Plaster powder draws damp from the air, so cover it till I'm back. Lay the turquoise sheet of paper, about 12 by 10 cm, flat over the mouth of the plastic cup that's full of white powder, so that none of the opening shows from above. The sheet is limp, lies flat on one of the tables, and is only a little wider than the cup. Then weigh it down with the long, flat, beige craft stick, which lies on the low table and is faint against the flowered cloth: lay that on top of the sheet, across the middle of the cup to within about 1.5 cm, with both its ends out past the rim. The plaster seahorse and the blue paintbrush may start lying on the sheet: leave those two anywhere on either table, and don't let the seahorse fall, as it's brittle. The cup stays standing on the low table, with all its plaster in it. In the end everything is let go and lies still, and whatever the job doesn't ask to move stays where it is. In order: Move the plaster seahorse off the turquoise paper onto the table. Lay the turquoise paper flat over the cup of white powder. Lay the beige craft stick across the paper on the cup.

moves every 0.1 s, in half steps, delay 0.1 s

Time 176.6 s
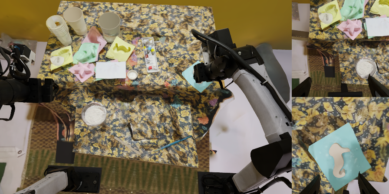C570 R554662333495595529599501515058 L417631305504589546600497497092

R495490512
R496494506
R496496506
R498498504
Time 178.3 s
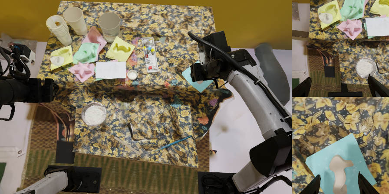C570 R553667338495594535598499517058 L417631305504589546600497497092

R503522484492496500500
R505522484492496500500
R503514488494496500500
R499508490
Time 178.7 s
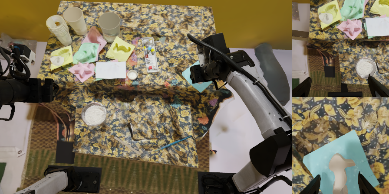C570 R553670336495594533598499519058 L417631305504589546600497497092

R500502494
hold
hold
hold
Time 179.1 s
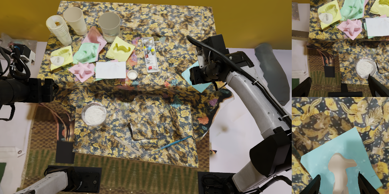C570 R553671335494595531598500520058 L417631305504589546600497497092

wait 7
R500496500500500500495
R500496500500500500495
R500496502500500500490
R500496504502500500490
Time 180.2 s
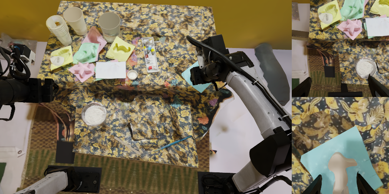C570 R553671335494595531598500520052 L417631305504589546600497497092

R500496504502500500490
R500496504502500500490
R500496504502500500490
R500496504502500500490
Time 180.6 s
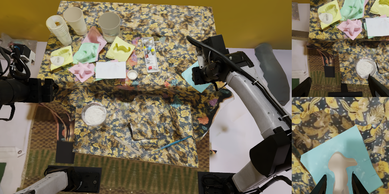C570 R553671335494595530598500520038 L417631305504589546600497497092

R500496504502500500490
R500496504502500500490
R500496504502500500490
R500496504502500500490
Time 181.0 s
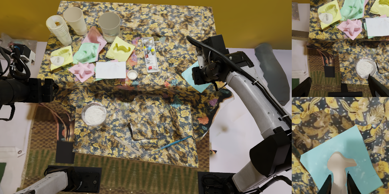C570 R553671335494595530598500520023 L417631305504589546600497497092

R500496504502500500490
R500496502502500500495
R500496502502500502495
R500488502502500502495
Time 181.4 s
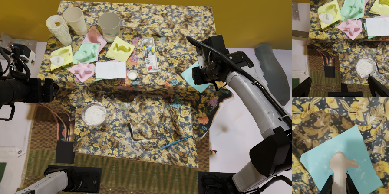C570 R553671335494595530598500520019 L417631305504589546600497497092

R500480502500500500505
R492464506
R481452515
R448466537
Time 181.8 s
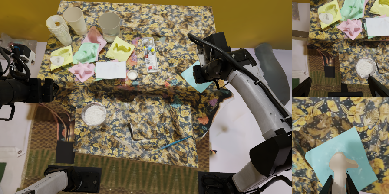C570 R553666335494595531598500520019 L417631305504589546600497497092

R421496551
R393530561494502498500
R386544563492504498500
R409550554496508498500
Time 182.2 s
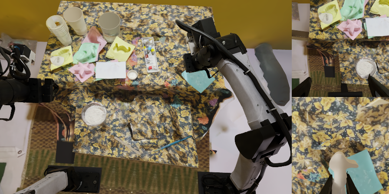C570 R540661344491594533597501523020 L417631305504589546600497497092

R431552544498508498500
R465550522496508496500
R483550511498508494500
R492544502496506494500
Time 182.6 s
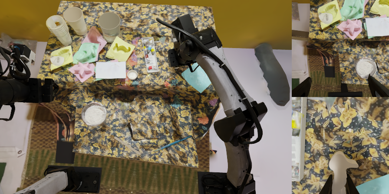C570 R529665351490594533598502522020 L417631305504589546600497497092

R496546494494504494500
R497540490492504494500
R497536488492504494500
R497526490494504494500
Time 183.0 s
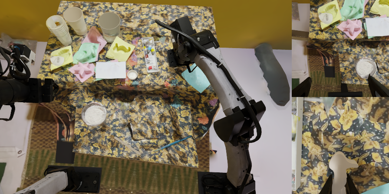C570 R529668352491594534598502521020 L417631305504589546600497497092

R497526490494502494500
R497526490494502494500
R497526490494502494500
R497526490494502494500
R498522492494502496500
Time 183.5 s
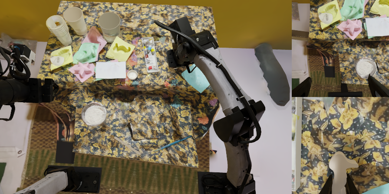C570 R529669352492594533598501520020 L417631305504589546600497497092

R500518496
R502516498
R502512500
R500508500
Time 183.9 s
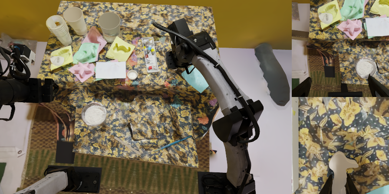C570 R529670351493595532598501520020 L417631305504589546600497497092

hold
hold
hold
hold
R500500500500500500514
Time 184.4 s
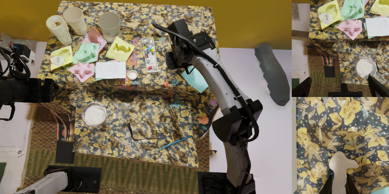C570 R529671351493595531598500519020 L417631305504589546600497497092

R500500500500500500514
R500500500500500500508
hold
hold
